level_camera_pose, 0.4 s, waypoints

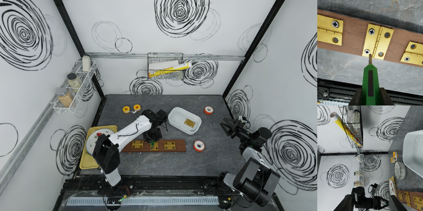R 401 649 421, -71 0 71, -1 100 -1, 49. L -23 753 345, 0 100 -3, 97 1 24, 21. Camera 900, 2 77 64, 100 -2 0
R600662355429500571499600499049 L494688336500600497597501524021

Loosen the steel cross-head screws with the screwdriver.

L492686336499600498572499431000
